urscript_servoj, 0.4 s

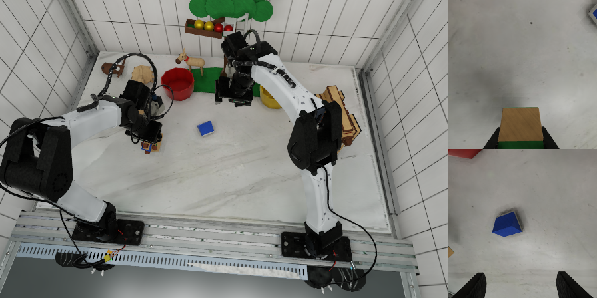R joints 33 124 121 -69 -10 27, 396 -15 160, 14 32 -94, 15 -94 -29, 63. L joints -12 88 52 -37 7 2, 306 218 68, 25 -17 -95, -28 -95 10, 31. Camera -147 -41 847, 48 3 -88, 7 -100 1
servoj([0.5742, 2.1709, 2.1076, -1.2037, -0.1800, 0.4688]) # right
rq_move(81) # right
servoj([-0.2041, 1.5422, 0.9135, -0.6414, 0.1159, 0.0426]) # left
rq_move(169) # left

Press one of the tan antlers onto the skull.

servoj([0.4654, 2.0564, 2.1515, -1.3340, -0.3731, 0.6056]) # right
rq_move(96) # right
servoj([-0.4024, 1.5445, 0.8313, 0.0425, 0.2106, 0.2171]) # left
rq_move(255) # left
